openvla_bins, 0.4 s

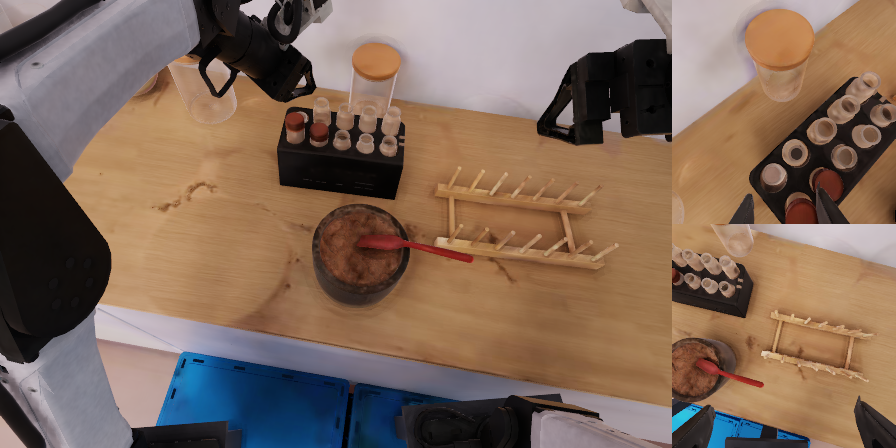R 242 -95 336, -9 -1 100, 99 -7 9, 92. L -54 -213 536, 44 -3 90, 67 67 -31, 37. Camera 556, 4 -46 -89

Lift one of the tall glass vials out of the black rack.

128 128 128 128 128 128 255 136 129 138 129 130 131 100
